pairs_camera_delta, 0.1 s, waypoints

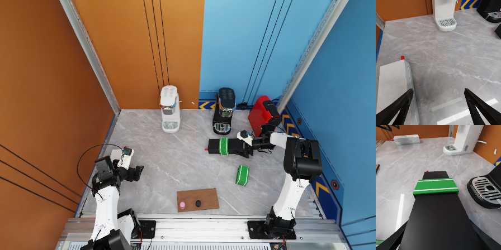R 277 124 959, -83 16 53, 25 -75 61, 82. L -273 202 835, 22 -14 97, 95 23 -19, 94. Camera 877, 0 -64 -76

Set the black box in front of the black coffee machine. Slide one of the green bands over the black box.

R: position x=+8 y=+18 z=+23 rotation rx=-1.3 ry=+3.0 rz=-1.3 grip=-43 | L: position x=-34 y=+9 z=-4 rotation rx=+1.5 ry=-3.3 rz=-5.1 grip=+1
